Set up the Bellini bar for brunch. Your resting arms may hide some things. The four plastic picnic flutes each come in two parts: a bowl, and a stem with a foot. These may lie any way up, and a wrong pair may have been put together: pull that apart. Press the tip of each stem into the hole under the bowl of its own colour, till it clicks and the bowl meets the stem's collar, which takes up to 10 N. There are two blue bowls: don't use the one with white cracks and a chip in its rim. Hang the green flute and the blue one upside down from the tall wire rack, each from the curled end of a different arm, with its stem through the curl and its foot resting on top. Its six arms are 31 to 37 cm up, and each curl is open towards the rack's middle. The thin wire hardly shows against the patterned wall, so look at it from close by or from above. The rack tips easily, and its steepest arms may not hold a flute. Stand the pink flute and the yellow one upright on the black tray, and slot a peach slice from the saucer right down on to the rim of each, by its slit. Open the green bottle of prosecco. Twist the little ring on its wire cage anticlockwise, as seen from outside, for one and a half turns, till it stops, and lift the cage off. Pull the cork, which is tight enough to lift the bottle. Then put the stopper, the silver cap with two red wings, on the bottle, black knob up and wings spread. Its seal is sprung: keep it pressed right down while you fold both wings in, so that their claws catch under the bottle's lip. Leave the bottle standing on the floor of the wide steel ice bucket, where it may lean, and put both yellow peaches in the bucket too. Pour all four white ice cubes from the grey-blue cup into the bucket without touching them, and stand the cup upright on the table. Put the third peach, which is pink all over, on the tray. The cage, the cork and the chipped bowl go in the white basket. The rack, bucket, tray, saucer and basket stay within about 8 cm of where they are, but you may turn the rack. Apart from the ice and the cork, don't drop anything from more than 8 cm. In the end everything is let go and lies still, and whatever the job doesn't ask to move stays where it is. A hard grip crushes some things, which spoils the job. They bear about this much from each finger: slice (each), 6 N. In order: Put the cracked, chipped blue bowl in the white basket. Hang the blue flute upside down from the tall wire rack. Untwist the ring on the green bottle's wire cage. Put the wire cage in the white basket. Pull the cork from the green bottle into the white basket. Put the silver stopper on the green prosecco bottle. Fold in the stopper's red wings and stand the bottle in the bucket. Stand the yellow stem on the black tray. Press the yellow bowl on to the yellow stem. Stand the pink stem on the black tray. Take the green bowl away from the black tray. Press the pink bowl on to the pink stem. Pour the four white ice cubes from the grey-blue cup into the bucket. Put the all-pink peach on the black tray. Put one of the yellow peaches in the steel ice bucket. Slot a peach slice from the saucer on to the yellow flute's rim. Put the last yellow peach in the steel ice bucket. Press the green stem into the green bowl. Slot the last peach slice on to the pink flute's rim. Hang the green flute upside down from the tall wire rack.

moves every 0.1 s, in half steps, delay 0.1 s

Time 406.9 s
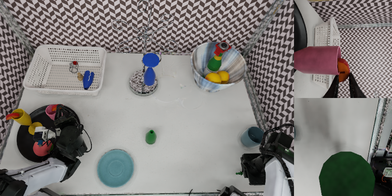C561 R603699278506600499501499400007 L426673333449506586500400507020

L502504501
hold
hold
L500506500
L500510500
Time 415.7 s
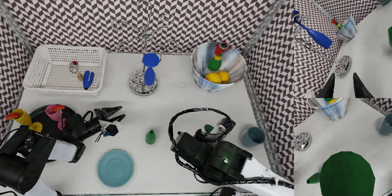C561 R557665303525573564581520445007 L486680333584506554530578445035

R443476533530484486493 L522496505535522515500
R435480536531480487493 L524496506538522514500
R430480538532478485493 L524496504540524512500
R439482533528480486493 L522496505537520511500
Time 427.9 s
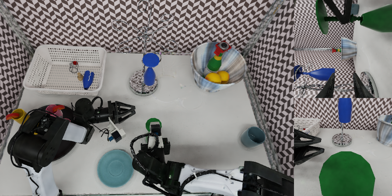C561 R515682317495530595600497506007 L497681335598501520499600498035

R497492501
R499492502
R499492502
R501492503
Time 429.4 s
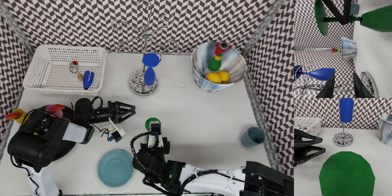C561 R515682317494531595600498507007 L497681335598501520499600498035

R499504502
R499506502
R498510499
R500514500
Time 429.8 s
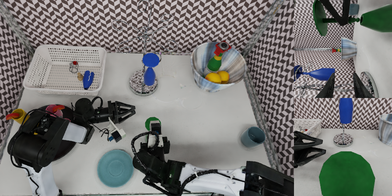C561 R514681318494530595600500506007 L497681335598501520499600498035

R500516500
R500520500
R503520499
R503522499
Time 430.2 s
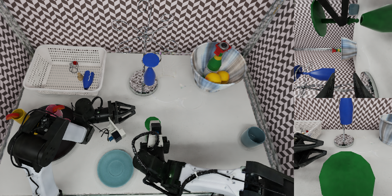C561 R514681318493529595600501506007 L497681335598501520499600498035

R503520497500502494493
R505520498500502494493
R505520498500502494493
R505518498
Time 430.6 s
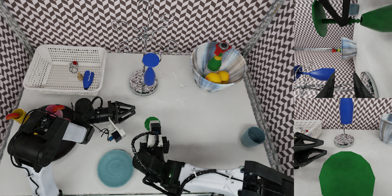C561 R514681318493529595600501506007 L497681335598501520499600498035

R505518498500502494493
R505520498500502494493
R505518498500502494493
R505518498500502494493
R505518498500502494493
R505518498500502494493
R505518498500502494493
R505518498500500494493
R507518499500502494493
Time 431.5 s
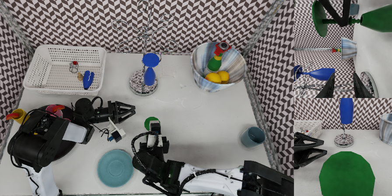C561 R514682318493529595600502506007 L497681335598501520499600498035

R508516497500500494493
R508516497499502493493
R508516497499502493493
R508512497499502493493
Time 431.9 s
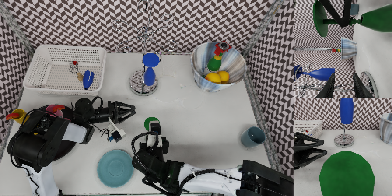C561 R513682318493529595600502506007 L497681335598501520499600498035

R509508495499500493493
R509504495499500493493
R507500494500500494493
R507498494
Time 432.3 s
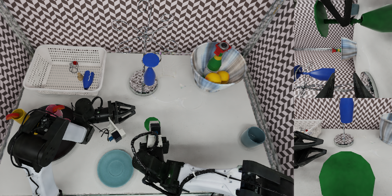C561 R514682318494530595600501506007 L497681335598501520499600498035

R507496494
R508496497
R508498497
R508498497
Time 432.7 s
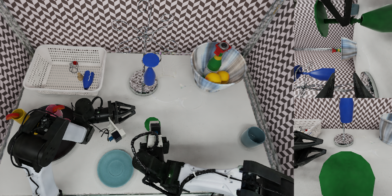C561 R514682318494530595600500506007 L497681335598501520499600498035

R508498497
R508498497
R508498497
R508498497
R507498499
R505502498
R503504497
R503504497
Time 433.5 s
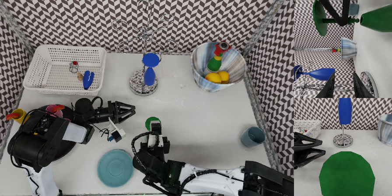C561 R515681318495529596600500505007 L497681335598501520499600498035

R503506497
R503506499
R501504498
R501506498
R501506498
R501504498
R501508498
R501512498
R502514496
R501516498
R501518498
R501520498
R499522497
R499526497
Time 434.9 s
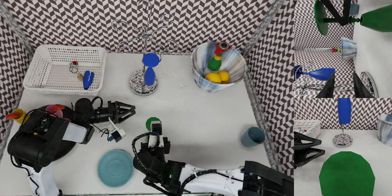C561 R515682318495529596600500505007 L497681335598501520499600498035

R499526497
R499526497
R499524497
R499520497
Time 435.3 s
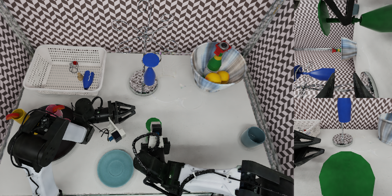C561 R515683318495529596600501505007 L497681335598501520499600498035

R499518497
R499518497
R499518497
R499518497
R501518498
R501518498
R501514498
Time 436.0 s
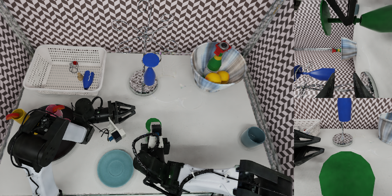C561 R515684318495529596600500505007 L497681335598501520499600498035

R499510497
R499510497
R499510497
R499510497
R499510497
R498508499
R500506500
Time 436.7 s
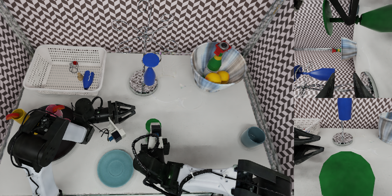C561 R515685318495529596600500505007 L497681335598501520499600498035

R503506499
R503506499
R503506499
R503506499
R503506499
R503506499
R503506499
R503506499
R503506499
R500508500
R498512499
R498514499
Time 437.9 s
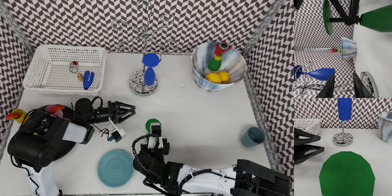C561 R515685318495528596600501505007 L497681334598501520499600498035

R498516499
R507534494490498487493
R515554489485494479493
R522574483478492469493
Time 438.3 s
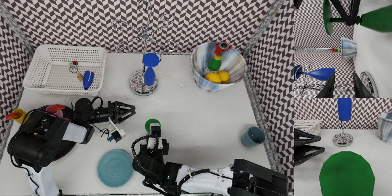C561 R514685318495527596600501505007 L497681334598501520499600498035

R529590477475490461493
R537608474470488453493
R544626468463486443493
R544626473463486443493
R542614478465486449493
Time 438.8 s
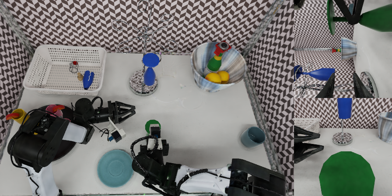C561 R515686317496528596600500504008 L497681334598501520499600498035

R539614473465484449493
R534614466465484449493
R535614463465484449493
R541614459465484449493
R549614466465484449493
R548612472465484449493
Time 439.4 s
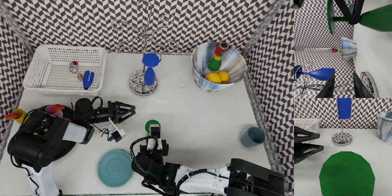C561 R515686317497527596600500504008 L497681334598501520499600498035

R534582482472488462493
R518550488480490474493
R504520495488494486493
R493494501496496498493
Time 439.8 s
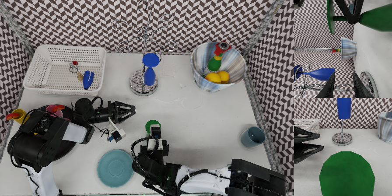C561 R515686317496527596600500504007 L497681334598501520499600498035

R493496501
R493498501
R495500502
R495500502
